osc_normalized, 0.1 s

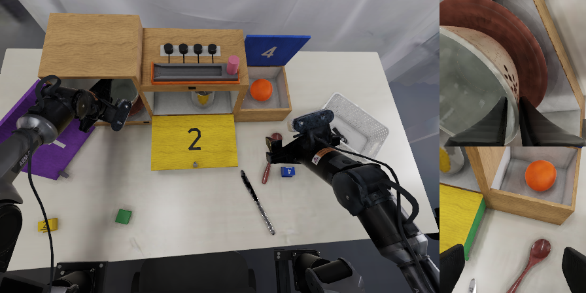R 322 -223 209, 62 15 -77, 24 -97 0, 84. L 480 252 88, 46 3 -89, -78 49 -39, 9. Camera 150 -6 707, 29 -10 -95, -5 -99 9

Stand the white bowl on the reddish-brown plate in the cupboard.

[0.000, 0.000, 0.000, 0.000, 0.000, 0.000, -0.52, 0.000, 0.000, 0.000, 0.000, 0.000, 0.000, 0.57]
